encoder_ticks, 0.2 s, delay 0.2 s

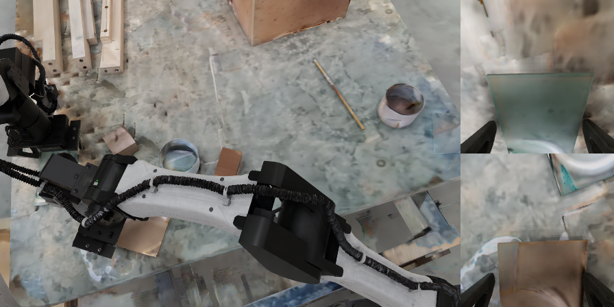R joints 64 145 123 -48 -2 -3, 240 218 24, 11 33 -94, 93 -38 -2, 94. L joints 4 126 91 -55 0 6, 410 327 13, 0 0 -100, -5 -100 0, 89. Camera 2 1 718, 45 -5 -89, -13 -99 -2
2780,3693,3452,1498,2021,2017,94,2092,3482,3087,1419,2051,2122,89

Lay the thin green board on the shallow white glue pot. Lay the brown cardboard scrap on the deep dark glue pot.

2762,3693,3452,1500,2010,2000,94,2091,3485,3089,1412,2054,2121,71
